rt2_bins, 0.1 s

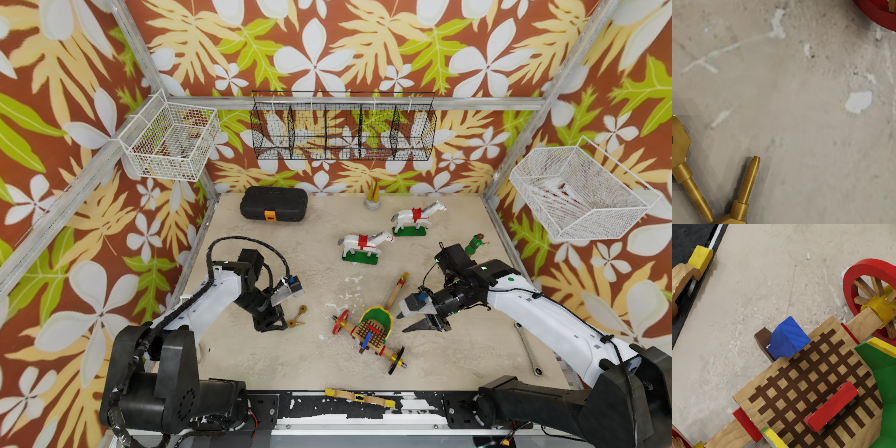R 167 -105 147, -21 76 -62, 97 26 -1, 32. L 201 212 63, -10 -44 -89, -88 -38 29, 37. Camera -50 65 799, 63 0 -78, 0 -100 0

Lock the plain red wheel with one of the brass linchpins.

0 128 128 128 128 128 128 167 128 136 125 131 112 110 141
